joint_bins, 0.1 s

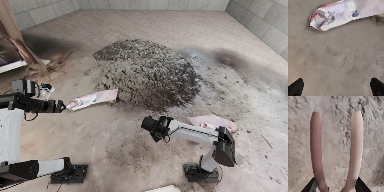R joints 62 97 77 -68 18 28, 191 -148 125, 29 -11 -95, 51 -82 25, 57. L joints 14 76 94 -81 6 11, 275 450 297, 46 1 -89, 2 -100 0, 95. Camera -94 -36 872, 62 -2 -79, -1 -100 1

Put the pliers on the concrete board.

145 122 124 127 124 125 41 128 128 128 128 128 128 255
